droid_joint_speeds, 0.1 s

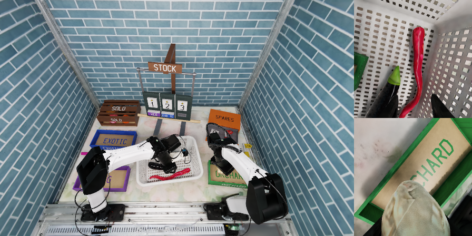R joints 14 76 50 -68 18 68, 194 -309 97, 1 -31 -95, -80 -57 18, 69. L joints -54 105 78 -50 12 10, 196 -31 92, -4 -29 -96, -91 -38 15, 45. Camera -126 -51 893, 64 -1 -76, -1 -100 1

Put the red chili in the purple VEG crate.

[0.00, 0.00, 0.00, 0.00, 0.00, 0.00, 0.31, -0.01, 0.02, 0.02, -0.02, -0.02, 0.01, 0.52]
